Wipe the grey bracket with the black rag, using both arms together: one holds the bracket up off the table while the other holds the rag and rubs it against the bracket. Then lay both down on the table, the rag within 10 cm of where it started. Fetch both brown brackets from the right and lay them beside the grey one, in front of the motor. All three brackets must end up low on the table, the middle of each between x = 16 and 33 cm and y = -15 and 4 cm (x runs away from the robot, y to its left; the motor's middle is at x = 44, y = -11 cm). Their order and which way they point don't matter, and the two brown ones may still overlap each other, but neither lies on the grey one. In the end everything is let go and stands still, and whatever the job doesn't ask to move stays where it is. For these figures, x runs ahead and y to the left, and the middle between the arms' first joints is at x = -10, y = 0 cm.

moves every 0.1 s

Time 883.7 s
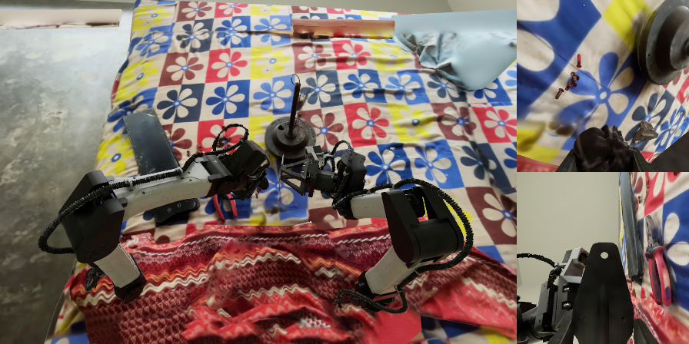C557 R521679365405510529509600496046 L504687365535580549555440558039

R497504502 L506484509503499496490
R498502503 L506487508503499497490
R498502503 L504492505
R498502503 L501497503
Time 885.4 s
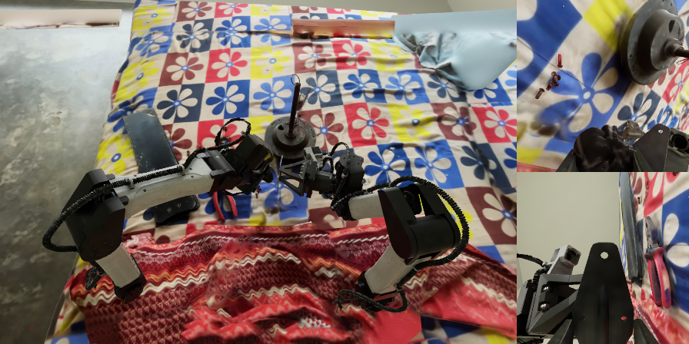C557 R520680365405509530508600496046 L508682368537577552552436557039

L521498493
L519501495
L516503499
L518501508498502499490
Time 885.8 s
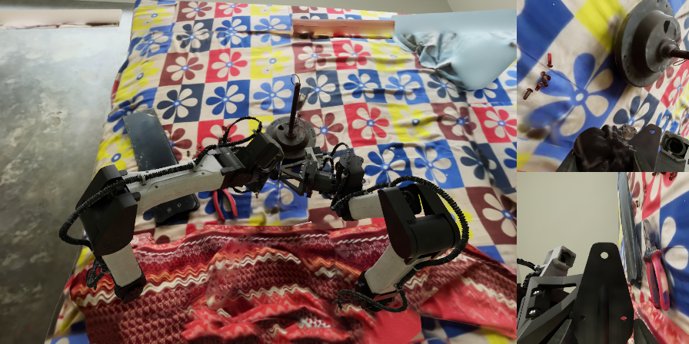C557 R520680366406510532509600495046 L511682370532578554553438558039

R499498498 L519499516498503497490
R499498498 L520497524498504496490
R498498497 L521495528498505495490
R498498497 L520494521499507494490
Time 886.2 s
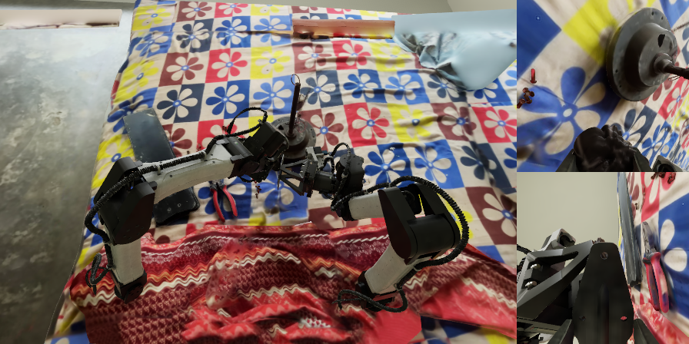C557 R521681367406510533509600495046 L513683379530578555552439560039

R498498496 L518494513498507495490
R498498496500497500490 L514496498498508495490
R498498496 L512497489498507496490
R498498496 L508498475498507496490
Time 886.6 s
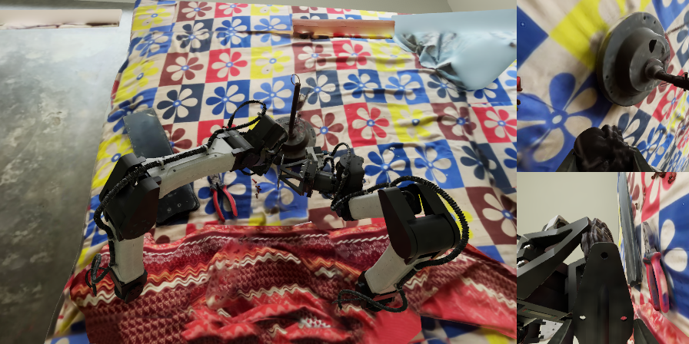C557 R521680367406510533509600495046 L514683382531578555551438560039

R498498496 L505498465498507496490
R498498496 L503498455498507496490
R498498498 L503491451499506495490
R499498499 L505486459500505494490
